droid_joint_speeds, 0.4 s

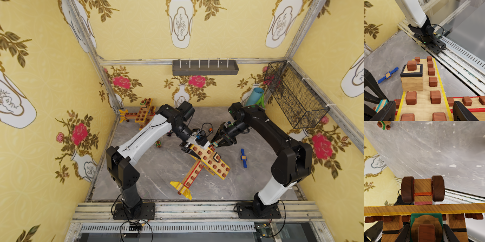R joints 16 97 90 -80 -46 36, 264 -102 229, -18 69 -70, -39 -70 -59, 30. L joints -41 101 106 -81 52 91, 179 -25 304, -41 -69 -59, -73 64 -25, 62. Camera -141 58 882, 65 1 -76, 0 -100 -2

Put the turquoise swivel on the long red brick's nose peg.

[0.01, -0.01, -0.02, 0.02, 0.00, 0.02, 1.00, 0.00, 0.00, 0.00, 0.00, 0.00, 0.00, 0.76]
